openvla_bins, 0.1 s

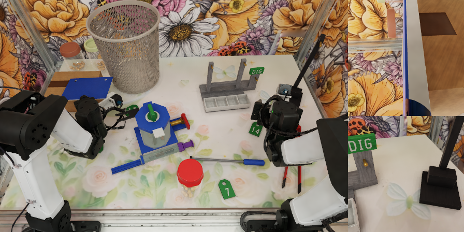R 339 -36 778, 31 -55 78, 95 19 -24, 95. L -320 -62 827, -47 -61 63, 8 69 72, 4. Camera 721, -3 -60 -80

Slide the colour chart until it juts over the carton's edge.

128 128 128 128 128 128 255 125 127 129 129 140 145 0
